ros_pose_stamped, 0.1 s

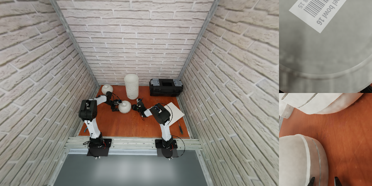R 384 28 28, 58 66 -48, 18 -67 -72, 23. L 367 197 30, 6 -55 -83, -99 -14 1, 93. Camera -112 -50 877, 64 0 -77, 1 -100 1
right_pose: {position: {x: 0.3843, y: 0.0279, z: 0.0280}, orientation: {x: -0.858, y: 0.041, z: -0.317, w: 0.402}}
right_gripper: {position: 0.0228}
left_pose: {position: {x: 0.3672, y: 0.1972, z: 0.0297}, orientation: {x: 0.724, y: -0.627, z: 0.212, w: 0.194}}
left_gripper: {position: 0.0929}

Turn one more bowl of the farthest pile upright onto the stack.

right_pose: {position: {x: 0.3692, y: 0.0522, z: 0.0412}, orientation: {x: -0.846, y: 0.003, z: -0.302, w: 0.439}}
right_gripper: {position: 0.0240}
left_pose: {position: {x: 0.3681, y: 0.1748, z: 0.0393}, orientation: {x: 0.699, y: -0.637, z: 0.241, w: 0.219}}
left_gripper: {position: 0.0934}
